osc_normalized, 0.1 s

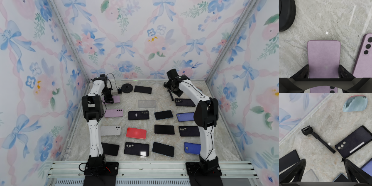R 522 -193 132, 47 -20 -86, -63 -76 -17, 91. L 501 310 35, 10 -23 -97, -98 -18 -6, 68. Camera -117 75 885, 63 0 -78, 0 -100 0

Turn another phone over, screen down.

[-0.004, -0.105, -0.034, 0.043, 0.032, -0.208, -0.99, 0.002, 0.000, -0.012, 0.002, -0.006, -0.001, 0.41]
